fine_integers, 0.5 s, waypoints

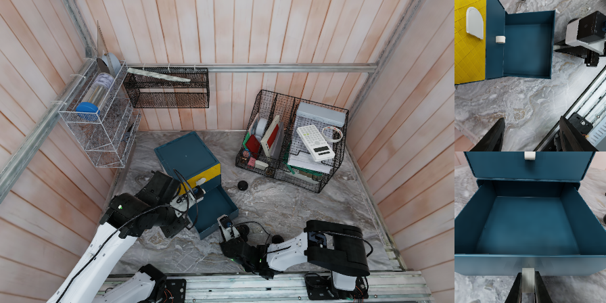R 196 78 46, 77 48 -43, 54 -84 1, 14. L 166 207 233, 35 -21 -91, -80 -57 -17, 58. Camera -111 66 888, 63 -1 -78, -2 -100 0
19616,7803,4633,-23348,-6844,-14834,1358,16641,20707,23286,26841,-14441,6510,5846

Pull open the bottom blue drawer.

18646,7023,4346,-23465,-6902,-14725,866,16638,20717,23270,26847,-14441,6499,5774
